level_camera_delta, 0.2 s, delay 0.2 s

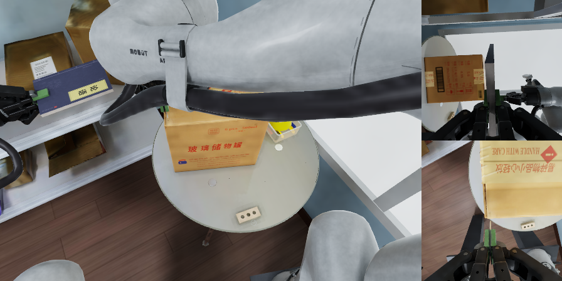R -104 487 416, 1 100 2, 99 -1 13, 4. L -424 528 478, 89 -1 46, 0 -100 -2, 12. Camera 838, 1 84 55, 100 -1 0

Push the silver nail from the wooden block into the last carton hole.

R501499500500500501496 L505492505498510500488
